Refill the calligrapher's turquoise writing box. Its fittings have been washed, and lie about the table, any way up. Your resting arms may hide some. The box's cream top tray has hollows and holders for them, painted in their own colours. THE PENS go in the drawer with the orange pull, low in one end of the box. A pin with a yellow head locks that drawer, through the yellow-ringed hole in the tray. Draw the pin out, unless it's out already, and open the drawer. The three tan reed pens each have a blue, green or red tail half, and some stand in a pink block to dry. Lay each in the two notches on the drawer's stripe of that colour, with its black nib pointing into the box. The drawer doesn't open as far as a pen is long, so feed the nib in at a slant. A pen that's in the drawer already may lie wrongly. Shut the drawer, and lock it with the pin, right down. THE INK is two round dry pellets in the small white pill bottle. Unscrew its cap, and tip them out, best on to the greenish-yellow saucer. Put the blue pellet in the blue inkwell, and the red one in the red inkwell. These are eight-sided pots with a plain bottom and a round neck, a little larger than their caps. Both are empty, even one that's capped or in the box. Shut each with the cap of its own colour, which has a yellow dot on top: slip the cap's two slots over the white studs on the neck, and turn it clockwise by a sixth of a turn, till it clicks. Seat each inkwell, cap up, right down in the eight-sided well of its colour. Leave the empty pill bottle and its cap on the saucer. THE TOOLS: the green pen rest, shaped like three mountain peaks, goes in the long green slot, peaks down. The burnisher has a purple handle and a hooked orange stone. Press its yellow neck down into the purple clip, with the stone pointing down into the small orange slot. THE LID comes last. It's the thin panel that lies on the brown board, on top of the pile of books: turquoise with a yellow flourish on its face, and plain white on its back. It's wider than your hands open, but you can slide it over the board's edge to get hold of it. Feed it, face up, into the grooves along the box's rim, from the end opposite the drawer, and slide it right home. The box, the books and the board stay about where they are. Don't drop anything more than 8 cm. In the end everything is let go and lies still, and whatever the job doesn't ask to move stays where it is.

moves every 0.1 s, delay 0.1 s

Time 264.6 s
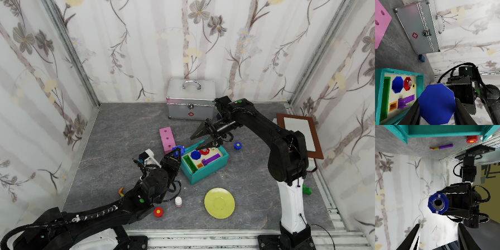C552 R505666360413529460542501409049 L491668352533514593524403506041

R470513489493499498500
R470512485494499498500
R480508489496500499500
R488500496
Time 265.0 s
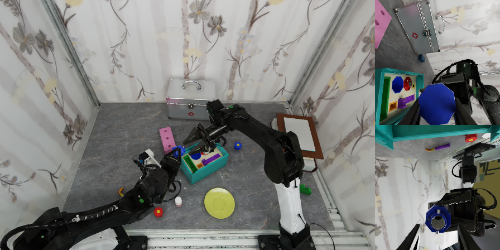C552 R498671356415529456544493410049 L491668352533514593524403506041

R493494499
R496493498
R497493496
R497493495
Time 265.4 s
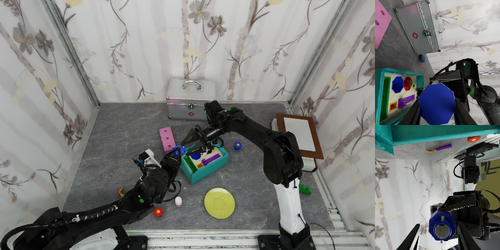C552 R497672357414528458542493410049 L491668352533514593524403506041

R498493494
R498493494
R498492494
R499491496
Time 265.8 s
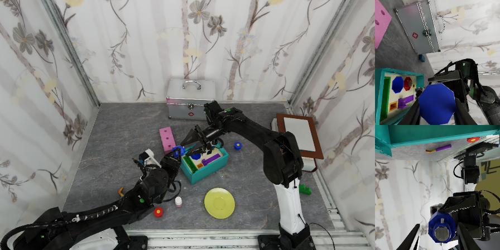C552 R496671356414528457543492410049 L491668352533514593523403506041

R500492498
R501496500
hold
R500503501
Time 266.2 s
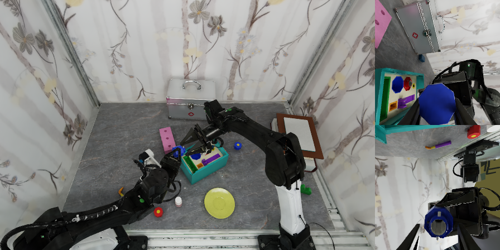C552 R496669356414528457543495410049 L491668352533514593523403506041

R500503501
R500503501
R500503501
R500503500
R500503500
R500503501
R500502501
hold
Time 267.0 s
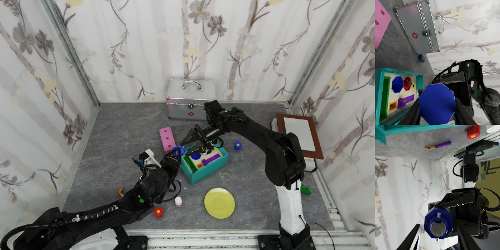C552 R496669356414528457543494410049 L491668352533514593523403506041

R500502501500500499460
R500501501500500499460
R500501501500500499469
R500501501500500499477
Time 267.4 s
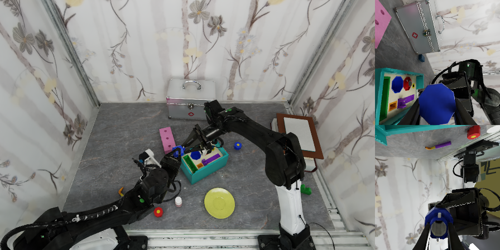C552 R496669356414528458543495410024 L491668352533514593523403506041

R500501501500500499477
R500501501500500499477
hold
R500502501
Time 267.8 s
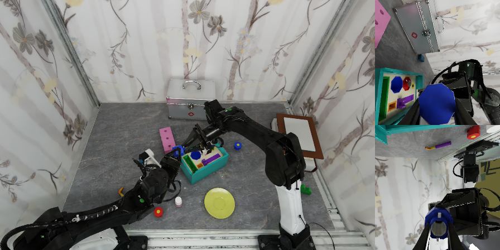C552 R496669356414529458543495410024 L491668352533513593523403506041

R500502501
R499503501
R500502501
R500502500
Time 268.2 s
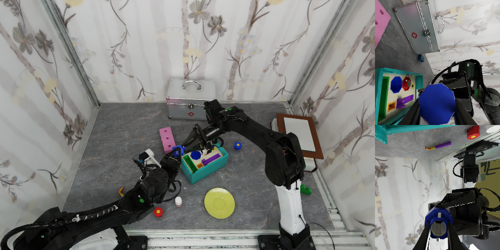C552 R496669356414529457543494410024 L491668352533513593523403506041

R500502500
R500502500
R500502500
R500502500
R500502500
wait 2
L500501500500500501515
L500501500500500501515
L500501500500500501514
hold
R500498500
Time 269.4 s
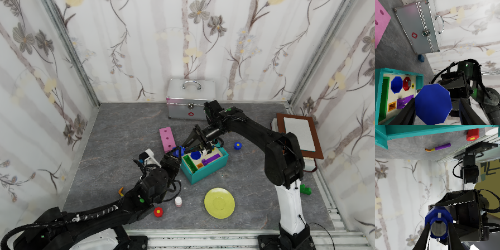C552 R496670356415530457543493410024 L491668352533513593523403506054

R500497500
R500497500 L499500497
R500497500 L498500494
R500497500 L495498487
R500497500 L492496480
R500494500501500501490 L491498475
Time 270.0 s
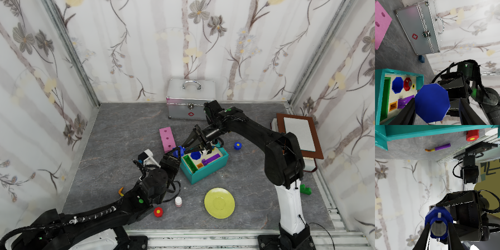C552 R496670356414529457543493410024 L490666348533513593524403505055

R500492500503500500490 L489500473
R501490501511499498490 L490504479
R502487500519498497490 L490510485497499501500
R506493501533496494490 L492515493496498502500
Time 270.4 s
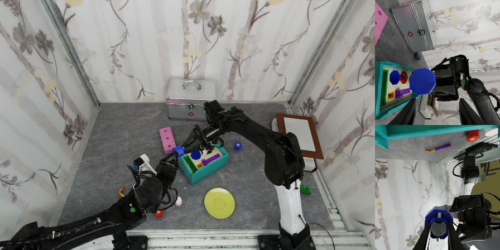C552 R496670357415532459543497410024 L488663343534510593521402502055

R509500500544493492490 L495516496496499502500
R515504502554489489490 L497514497497499502500
R519507504559486486490 L498512497
R524510510561484483490 L498511497
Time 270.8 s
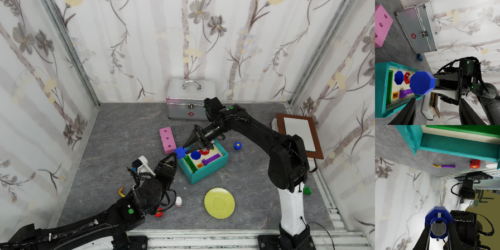C552 R499672357422555471551529419024 L487664342533512594523403504055

R528512514561482481490 L499511497
R532507521561480478490 L499509497
R534502525561478476490 L499505498
R536494528560477474490
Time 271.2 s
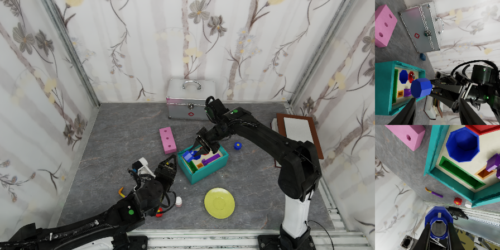C552 R507678359439579493572551452024 L487667342532514594524403506055

R539490529558476471490
R536485529555474469490
R532482530552472467490
R511486527546467468490
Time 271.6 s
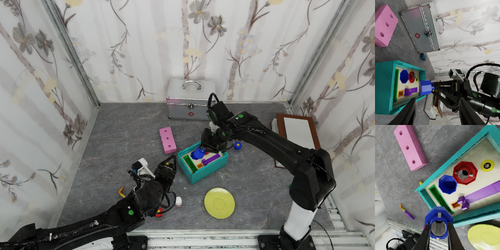C552 R517678364463590524593537502024 L487667342532514594524403506055

R494492522540463469490
R480502517531464474490
R473513515525467478490
R479523516518477485490
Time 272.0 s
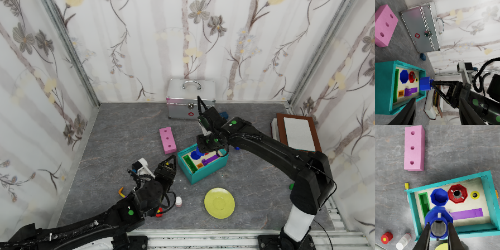C552 R512682364474590535590510542024 L487667342532514594524403506055

R486526516514485491490
R494520514511492496490
R496515512509496498490
R495505512508498500490
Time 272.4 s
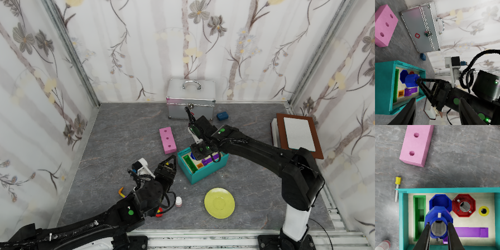C552 R511691365476590536586503550024 L487667342532514594524403506055

R495498512508499501490
R495495510507499501490
R497496508506500500490
R498496507505500500490
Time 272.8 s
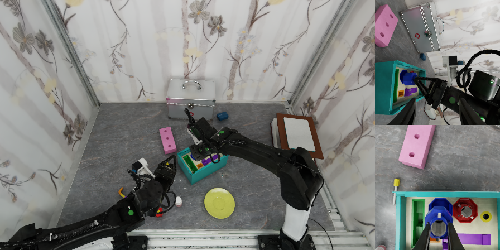C552 R510691366475589539586502551024 L487667342532514594524403506055

R498497507505500499490
R499497506504500500490
R499498504
R499499502
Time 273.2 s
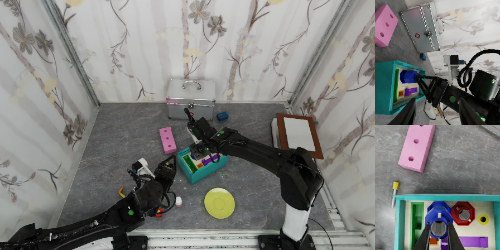C552 R510690368475588541586500551024 L487667342532514594524403506055

hold
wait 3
R500504499500499499490
R500507500500498498490
R500509500500497498490
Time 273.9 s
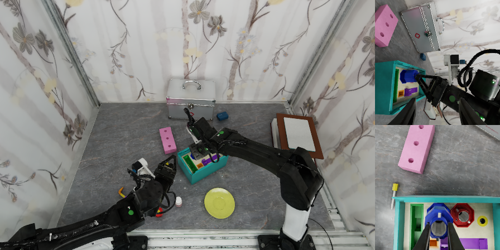C552 R509691368475587542586499552024 L487667342532514594524403506055

R500509500
R500509500
R500509501
R500509501
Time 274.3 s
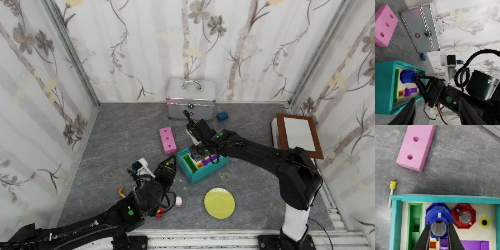C552 R510693368476587542585498553024 L487667342532514594524403506055

R499507501
R499506502
R499504501
R499503501
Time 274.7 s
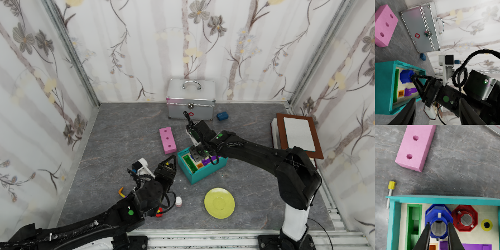C552 R509694368475587542585498553024 L487667342532514594524403506055

R500502500
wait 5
R500507500
R500511501
R500512500
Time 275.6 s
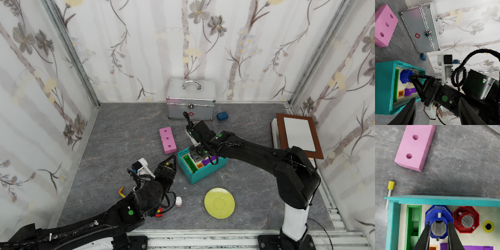C552 R509696368476588542585498553024 L487667342532514594524403506055

R500511501
R500508501
R500508501
R500506501
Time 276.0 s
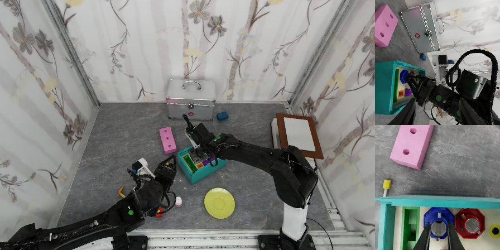C552 R509699368476588541585498553024 L487667342532514594524403506055

R500506501
R500506501
R500506501
R500504501
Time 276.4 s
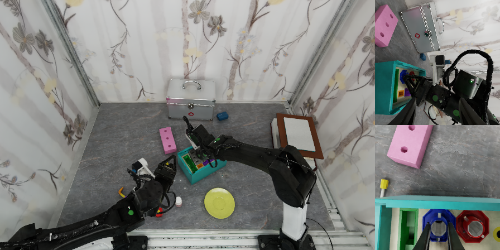C552 R509701368476588541585498553024 L487667342532514594524403506055

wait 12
R500501500
R500500500
R500500500501500501514
R500500500501500501509
R500500500501500501507
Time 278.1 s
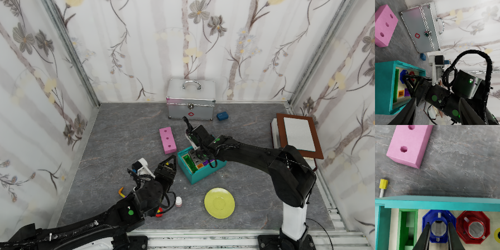C552 R509702368475587542584498553034 L487667342532514594524403506055

R500497501
R501497500
R501497500
R501497500
R502494498 L503503498499502504500
R503491496 L505506496499504508500
R507481490 L509516489498509521500
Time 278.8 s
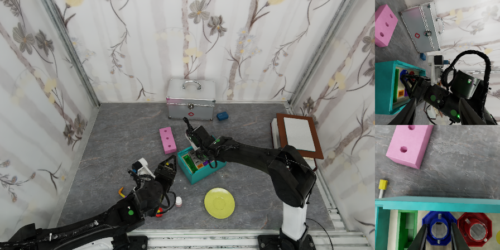C552 R509702368475587542584498554032 L487667341533514593525403506055

R510470485 L513525482497514532500
R510458484 L514533475496519544500
R508452485 L512535471497523550500
R505460490 L506536468498526554500
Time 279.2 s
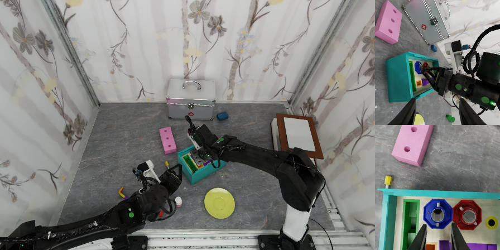C552 R512694365475587542584498554032 L492675334541529586557418501055

R502468494 L499539465499528556500
R502478496 L491544464499530557500
R502484496 L486547463500531557500
R501485497 L481550466500530553500
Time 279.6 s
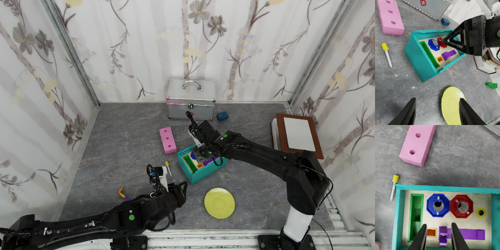C552 R512690364476588541584498554032 L492688322543555572589462475055

R499484498 L478552468500529549500
R498483499 L479544477500523539500
R498483500502501502500 L479537483500517530500
R498484501502501502500 L484524491500510520500
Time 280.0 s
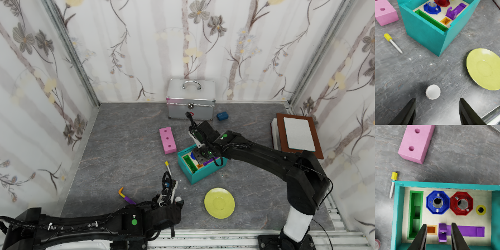C552 R512689363476588541584498554032 L488699316538568563589492455055

R499489501 L489513495500505512500
R500496500 L493508498499502508500
R501502499 L493506499499501506500
R501503499 L494506499499500505500
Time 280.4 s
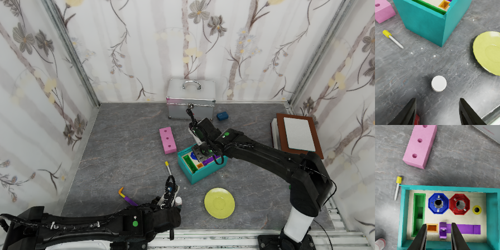C552 R512686364475587542584498554032 L487701315536570562587498451055

R500503500 L494505499499500504500
R500502500 L495504499499499504500
R500502500 L496503500
R500502500 L498501500
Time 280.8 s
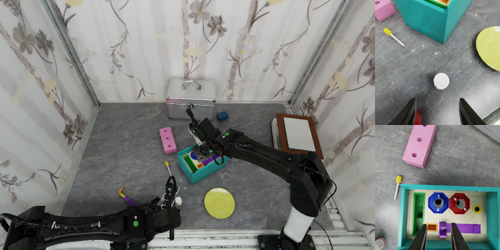C552 R512686363475587542584498553032 L486702314533572561587502451055

R500502500
R500502500 L502497501
R500502500 L502497501
R500502500 L502497501
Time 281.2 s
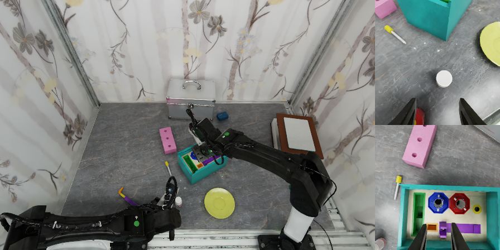C552 R512686363475587542584498553032 L485702314532572561587502451055

R500502500 L502497501
R500502500 L502497501
R500502500 L502497501
R500502500 L502497501
R500502500 L502498501
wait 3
L511503508500500498500
L521506515501499498500
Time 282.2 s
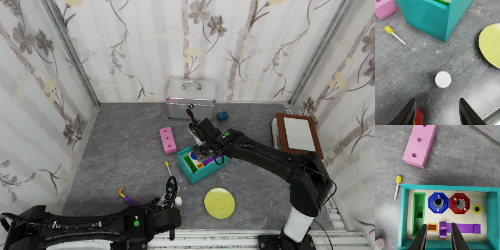C552 R512686363475587542584498553032 L486702314533572561587501451055

L521512518
L517515516
L513511511501503497500
L508511506501503498500
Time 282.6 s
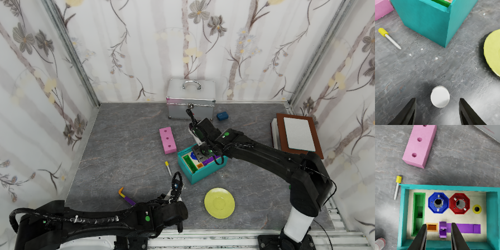C552 R512686363475587542584498553032 L491706320531571563589501454055

L503512501500504501500
L499510499499503501500
L497508498
L496508498
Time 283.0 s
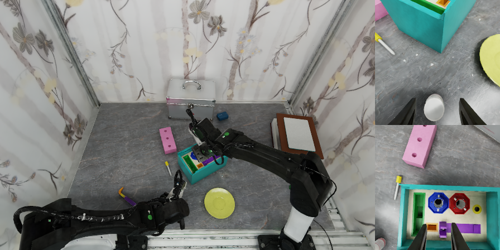C552 R512686363475587542584498553032 L493706321534570563588500453055

L494509497499502503500
L494509497499502503500
L495508498499501503500
L497504499
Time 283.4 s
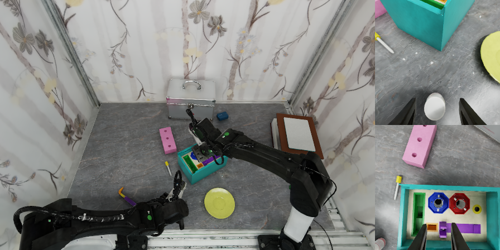C552 R512686363475587542584498553032 L492708320533572562588501452055

hold
hold
hold
L499501500500500500460
L499501500500500500460
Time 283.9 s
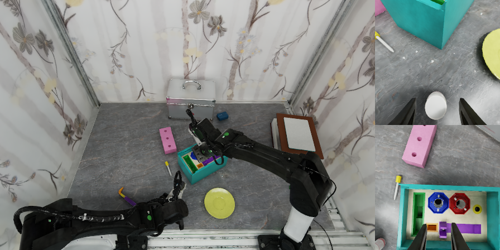C552 R512686363475587542584498553032 L492708320533572561588501452037

L499501500500500500463
L500500500500500500476
L500500500500500500476
L500500500500500500476
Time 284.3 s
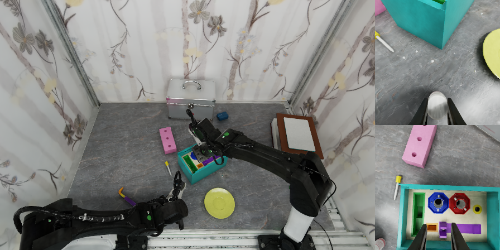C552 R512686363475587542584498553032 L492708321533572561588501452025

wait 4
R497499500501503504520
R493499500501505508520
R484495500503510521511
R475486500505514532500
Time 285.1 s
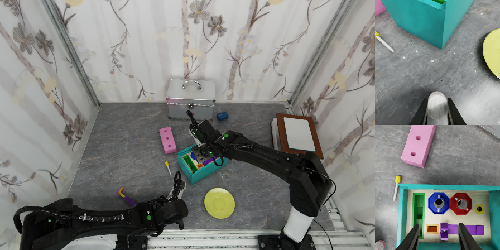C552 R511691363473586543587503548051 L492708321533572561588501452025

R468472496505518546500 L500495500
R460454496506520557500 L501491501
R460439493505519564500 L502476504498497497490
R463432490503517568500 L504461507497495494490
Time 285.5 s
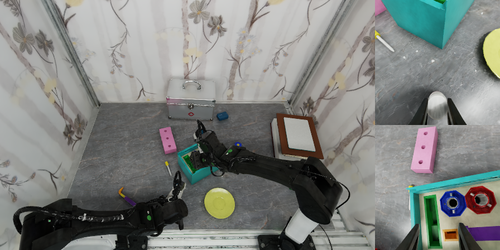C552 R506690359453572551588534533051 L491708320532573561588502452025

R472426482499512570500 L509442518493487483490
R480422476496508572500 L510433525489481474490
R491415467494503572500 L504428533485475466490
R499411460493498573500 L501425534483474461490
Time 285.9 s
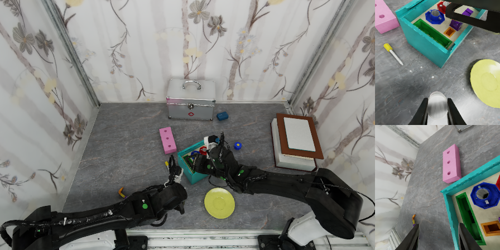C552 R504679349425535556552584517051 L493686332537568563593474474025

R508411455493494568500 L497422532483476458490
R515413453493490564500 L495420528483478456490
R515424461496490551500 L500432519482488457490
R514435469498490540500 L507443511482497457490
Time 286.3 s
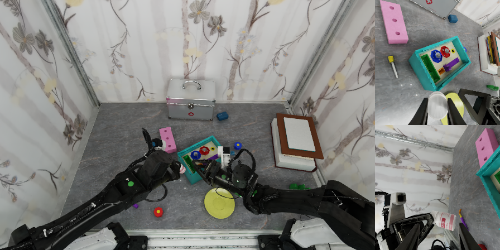C552 R508667338414502552507599508051 L489666343545560566580440501025

R509449481501493527500 L517460500482510459490
R505462488502495518500 L526467493483520458490
R502472492503496511500 L528465487487527459490
R501479493503497508500 L526465484490531460490
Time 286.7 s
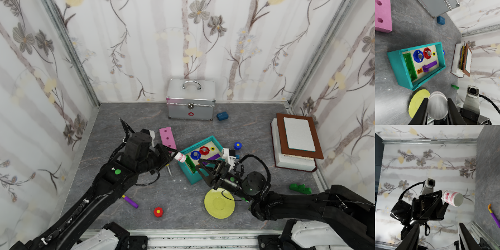C552 R510658335414486549488599506051 L490660346568551553553416512025

R501483493503497506500 L520469481494529468490
R501484494503498505500 L516470480498525474490
R501487495503498504500 L514473483501519482490
R501491497503499503500 L511478487503513488490
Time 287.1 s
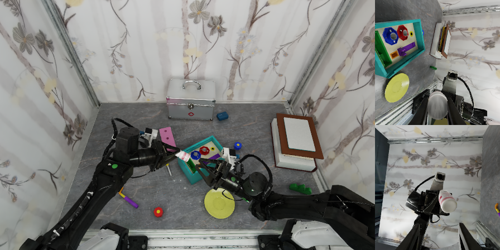C552 R510655333414481547483598508051 L493655343588533534531406510025

R500496498 L508484491503509493490
L505488494502505495490
R500502500 L504490496502504497490
R500503501 L503491498502503497490
